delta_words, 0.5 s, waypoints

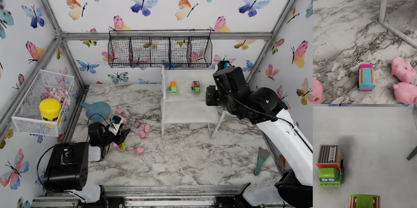R 221 471 449, -1 57 82, 100 -1 2, 24. L -162 782 475, 57 37 73, 79 0 -62, 46. Camera 872, 0 77 63, 100 -1 0

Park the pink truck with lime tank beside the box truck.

R left 7 down 3 away 33 tipaway 2 ccw 1 tipleft 1 close 5 L right 5 down 12 away 24 tipaway 3 ccw 4 close 1
